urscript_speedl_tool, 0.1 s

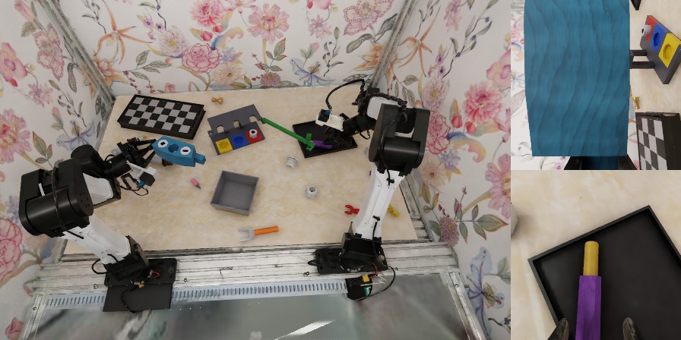R 238 775 620, -58 78 23, 26 -9 96, 42. L -330 662 509, 77 3 64, -2 100 -2, 24. Camera 834, -2 85 53, 100 3 0

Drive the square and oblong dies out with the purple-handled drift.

speedl(in_tool([-0.017, -0.013, 0.061, 0.17, 0.00, 0.06]), a=5) # right
rq_move(142) # right
speedl(in_tool([0.000, 0.000, 0.000, 0.00, 0.00, 0.00]), a=5) # left
rq_move(255) # left
